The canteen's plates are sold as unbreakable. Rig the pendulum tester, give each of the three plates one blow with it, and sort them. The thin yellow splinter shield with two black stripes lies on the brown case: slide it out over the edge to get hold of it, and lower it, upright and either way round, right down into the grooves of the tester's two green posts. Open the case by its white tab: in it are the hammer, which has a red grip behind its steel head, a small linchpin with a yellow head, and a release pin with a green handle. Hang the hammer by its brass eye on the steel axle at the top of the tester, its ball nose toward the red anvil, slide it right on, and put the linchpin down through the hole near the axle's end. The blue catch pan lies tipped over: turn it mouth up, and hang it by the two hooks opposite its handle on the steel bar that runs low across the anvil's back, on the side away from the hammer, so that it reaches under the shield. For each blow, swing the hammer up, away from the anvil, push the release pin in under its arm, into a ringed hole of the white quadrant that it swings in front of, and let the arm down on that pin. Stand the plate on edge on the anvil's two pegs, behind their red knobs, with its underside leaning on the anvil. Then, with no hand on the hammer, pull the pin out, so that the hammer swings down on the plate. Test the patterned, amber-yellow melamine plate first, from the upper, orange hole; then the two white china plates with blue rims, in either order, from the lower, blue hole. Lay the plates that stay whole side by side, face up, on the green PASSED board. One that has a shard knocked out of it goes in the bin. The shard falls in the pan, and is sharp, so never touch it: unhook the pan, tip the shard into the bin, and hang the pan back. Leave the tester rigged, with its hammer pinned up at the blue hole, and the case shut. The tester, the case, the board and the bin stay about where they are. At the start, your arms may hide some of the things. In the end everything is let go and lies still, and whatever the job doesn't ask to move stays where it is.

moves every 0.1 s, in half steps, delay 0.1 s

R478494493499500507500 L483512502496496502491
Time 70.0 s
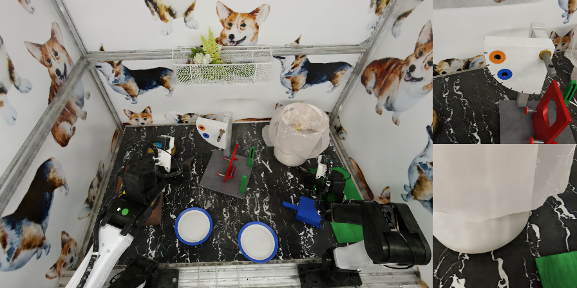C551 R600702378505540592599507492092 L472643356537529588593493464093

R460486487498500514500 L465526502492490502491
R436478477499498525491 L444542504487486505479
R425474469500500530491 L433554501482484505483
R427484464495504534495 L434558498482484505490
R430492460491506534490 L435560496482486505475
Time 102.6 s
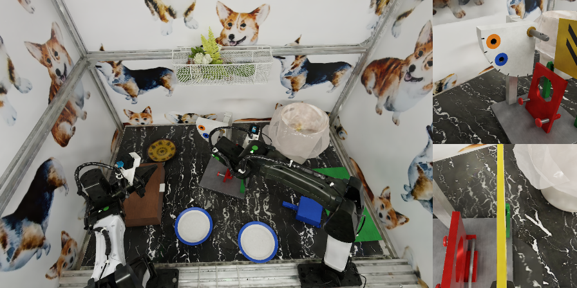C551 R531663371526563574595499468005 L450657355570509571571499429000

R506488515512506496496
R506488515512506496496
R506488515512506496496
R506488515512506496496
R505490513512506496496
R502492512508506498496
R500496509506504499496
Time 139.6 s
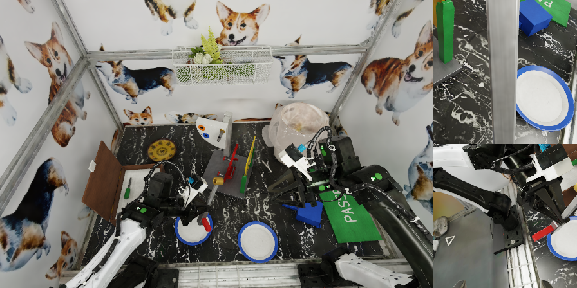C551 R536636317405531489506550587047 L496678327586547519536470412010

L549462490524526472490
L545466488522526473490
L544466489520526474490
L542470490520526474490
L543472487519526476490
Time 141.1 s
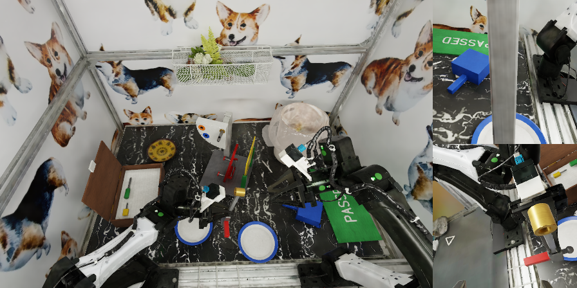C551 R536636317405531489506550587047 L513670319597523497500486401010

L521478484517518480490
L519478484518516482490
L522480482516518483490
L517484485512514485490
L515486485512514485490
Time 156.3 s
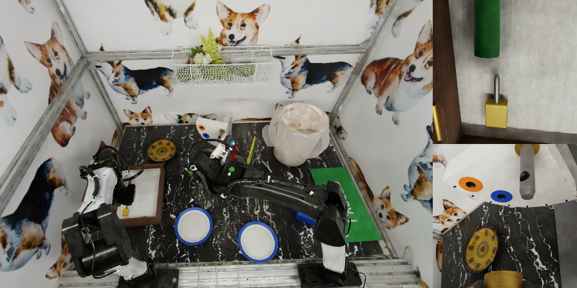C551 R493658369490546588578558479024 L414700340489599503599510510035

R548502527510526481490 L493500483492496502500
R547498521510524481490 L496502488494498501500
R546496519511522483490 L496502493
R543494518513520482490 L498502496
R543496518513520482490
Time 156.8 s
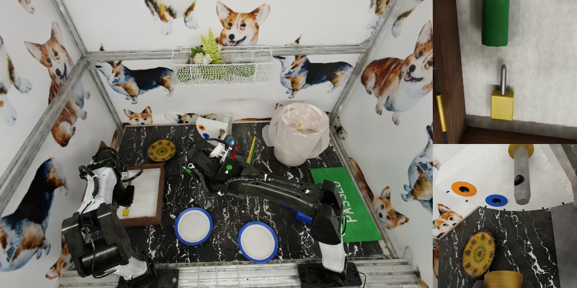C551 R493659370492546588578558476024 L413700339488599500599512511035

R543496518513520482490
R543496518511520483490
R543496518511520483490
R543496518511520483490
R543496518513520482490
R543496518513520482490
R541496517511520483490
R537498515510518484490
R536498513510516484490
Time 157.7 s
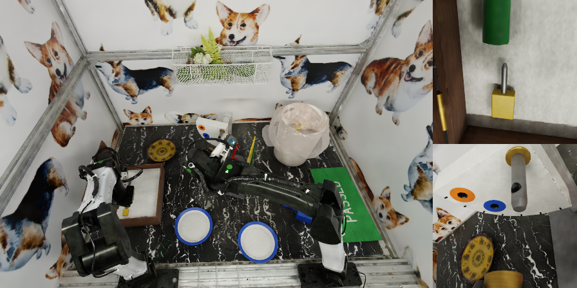C551 R495659371494546589578557476024 L413700338488599499599512511035

R534496514511516486490
R534494514511516486490
R533494512511516486490
R534494514511516486490
R534494514511516486490
R533494512511516486490
R533494512511516486490
R534494514511516486490
R534494514511516486490
R535494516511516486490 L497514499500502500500
R534494518511516486490 L496528500500504500500
R536494522511516486490 L495542498500506500500
R536494522511516486490 L494552497500508500500
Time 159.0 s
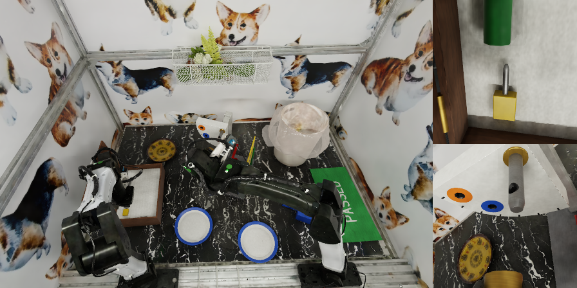C551 R495659371495546589578557475024 L412702338488599499599512510035

R534494523511516486490 L494554497500510500500
R533494521511514486490 L492550502503510501500
R531494520511514486490 L496538505503508501500
R529494521511514486490 L496532505503506501500
R529494521511512486490 L497528504
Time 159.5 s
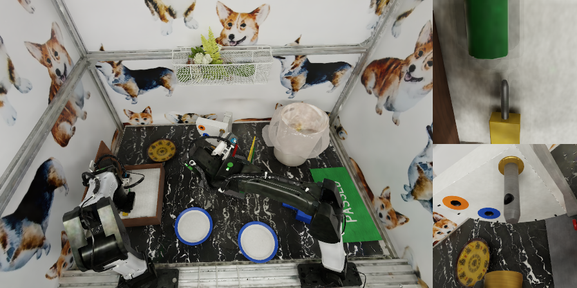C551 R496659373496546589578557474024 L411709338488599498599512505035

R529492521511512486490 L497526499
R530492523511512486490 L501522497
R530494523509512486490 L501520497
R527494522509512486490 L503518496
R527494522509512486490 L503518494
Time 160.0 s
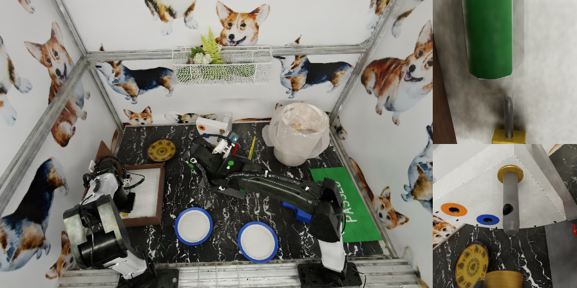C551 R498659375497546589579556474024 L410712338488599500599512505035

R524494521510510488490 L503516494
R524494521510510488490 L503512494
R524494521510510488490 L503512494
R526498520507510487490 L505512493
R526498520507510487490 L505512493
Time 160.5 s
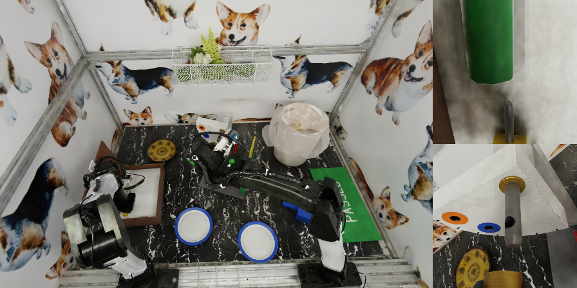C551 R498658377498544590578556474024 L410712339488599500599512505035

R524500517507510487490 L505512493
R521500514507510487490 L505512493
R519500510505508488490 L505512493
R519500510505508488490 L503508494
R519500510505508488490 L504504498
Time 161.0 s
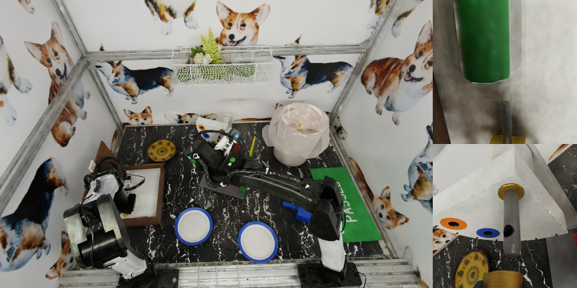C551 R499658378498544590578556474024 L410713338488599499599512505035

R519500510505510488490 L502504499
R519500510507510487490 L502504499
R521500510507510487490
R521500510507510487490 L502504499
R521498510507510487490 L502504499
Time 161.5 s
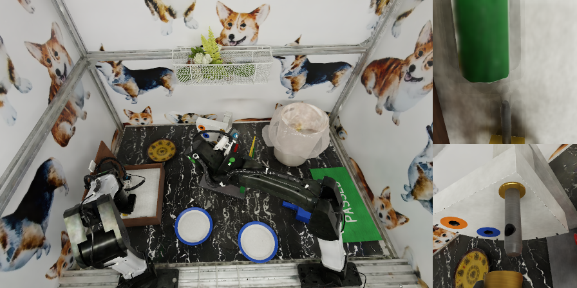C551 R498658378498544590578556474024 L410713338488599499599512505035

R521498510507510487490 L502504499
R521500510507510487490 L502504499
R521500510505510488490
R521500510507510487490
R521498510507510487490
R522498509507510487490 L502502499500502500465
R522498509505510488490 L502504499500502500465
R521500510505510488490 L500492500501500502480
R522498509507510487490 L500484500501500502480
R522498509507510487490 L500478500500500500480
R522498509507510487490 L499470498
R522498509505510488490 L499470503
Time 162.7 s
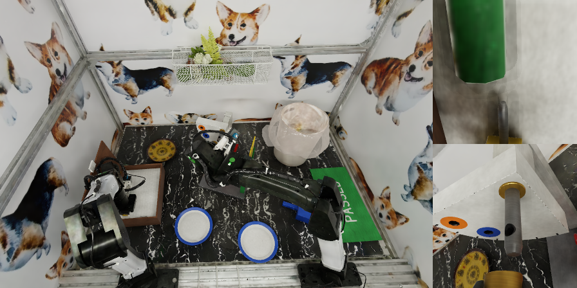C551 R498658378498544590578556474024 L411713337489599499599511504020

R522500509507510487490 L497470504
R521498510505510488490 L497472506
R521498510505510488490 L496474509
R521498510505510488490 L496474509506500503490
R522498509505510488490 L496474509506500503490
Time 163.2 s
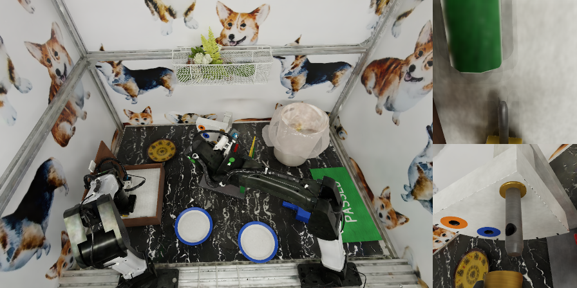C551 R498659378498544590579556474024 L411713337489599497599511504020

R524498508505510488490 L496474509506500503490
R522496507506510490490 L496474509506500503490
R522496507506508490490 L496474509506500503490
R519496506506508490490 L496476509
R519496506506508490490 L497484506
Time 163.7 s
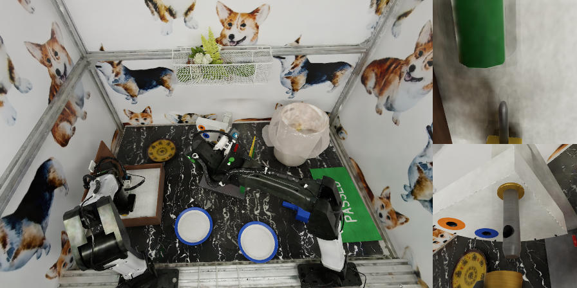C551 R499659378499545590579555473024 L411710338488599500599512504020

R519496506507508492490 L498494501
R519496506507508492490
R519496506507508492490
R519496506507510492490
R519496506507510492490
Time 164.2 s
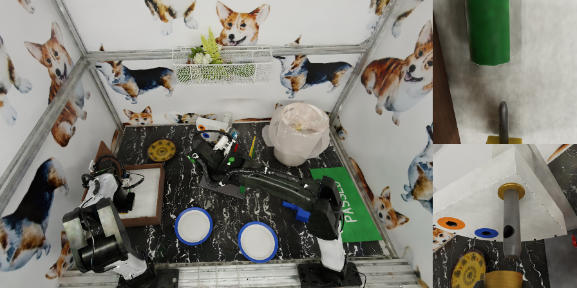C551 R499659378499544590580554474024 L411709338488599500599512504020

R519496506505510493490
R519496506505508493490
R519496506505508493490
R519496506505508493490 L501482502
R518496504505508493490 L504462503500498500490
R518496504505508493490 L519464510502482499490
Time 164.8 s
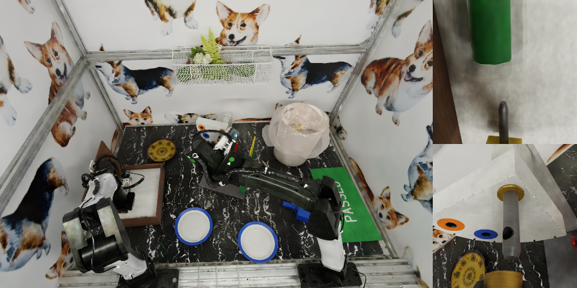C551 R499659378500544590580554473024 L410708338488599500599512504020

R516498505505508493490 L537476515501468497490
R515498503505508493490 L554494513500456496490
R515498503503506494490 L559502514499448494490
R513498504503506494490 L557504515501440493490
R513500504503506494490 L555506519501436493490
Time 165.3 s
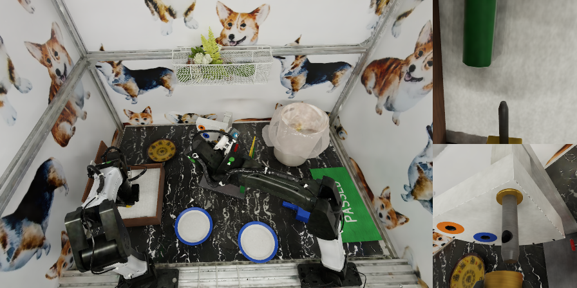C551 R499658378501543590580554473024 L418703343488599501596511525020

R513500502503506494490 L555510519500436491490
R513500502503506494490 L558510520500436491490
R513500502503506494490 L548512514500436491490
R513500502503506494490 L540514508500436491490
R513500502503506494490 L528516501500436491490
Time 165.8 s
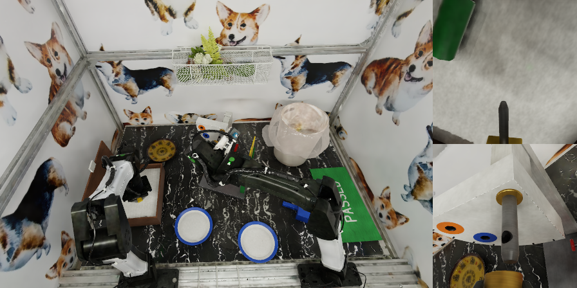C551 R500658378501543590580554473024 L426703348490599501583508556020

R511500503503504494490 L522516500500438491490
R508502503 L520516499500438491490
R505504502 L521516501500440491490
R504504500 L519518501500440491490
R503504501 L519518501500442491490
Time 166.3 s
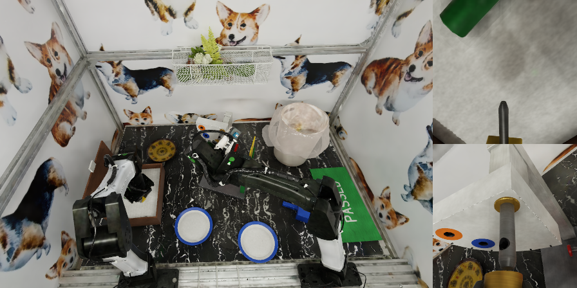C551 R501658379503542591580553473024 L428704348493600500558504582020

R503506501 L520518503500442491490
R503506501 L520518503500442491490
R503506501 L520520503500442491490
R503506501 L520520503500442491490
R503506501 L520520503500442491490
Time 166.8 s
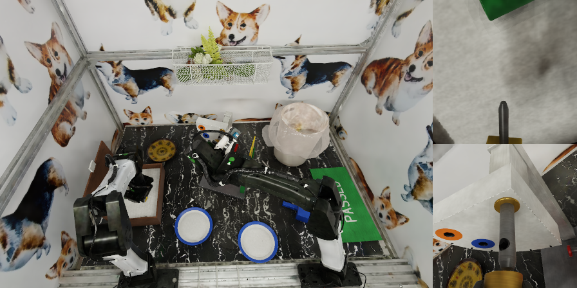C551 R501658379503542591580553473024 L429705349495600502527500596020

R502506499 L521522501500440491490
R502506499 L520522499498442492490
L519524497498446492490
L517532493496460493490
L515538490495472494490
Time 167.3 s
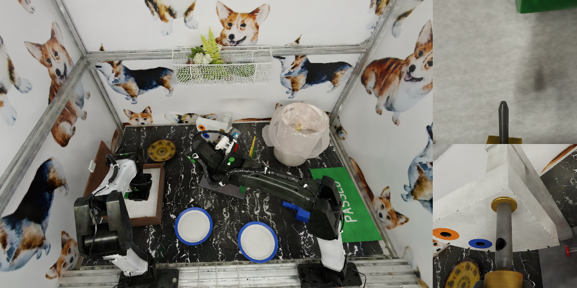C551 R501658379504542591581552472024 L430705351497600505496495600020

L516542487492482493490
L514540488492488493490
L514538488493492495490
L513538486493496495490
L513536486493498495490
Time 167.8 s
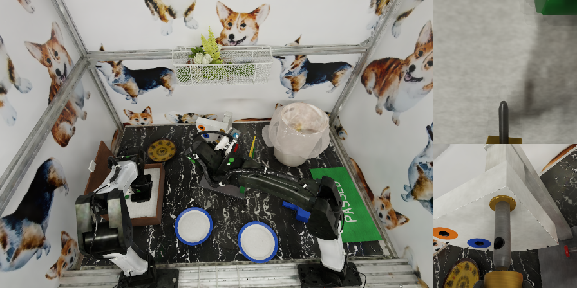C551 R501659379504542591581552472024 L430708351497600505488495599020

L513536486491498496490
L513532486491498496490
L512528485491498496490
L512524485491498496490
L511522483491500496490
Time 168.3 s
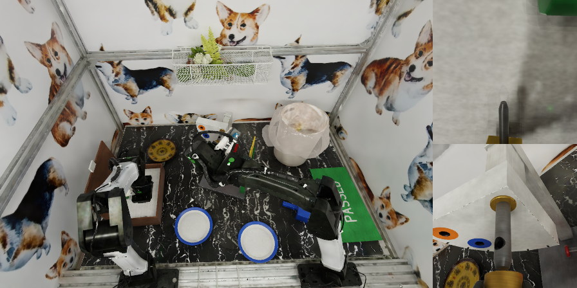C551 R501659379504542591581552472024 L430710352497600505488494599020

L511522483491500496490
L511522483491500496490
L511522483491500496490
L511522483491500496490
L511522483491500496490
L512520485491500496490
L509512491494498497490
L504504495
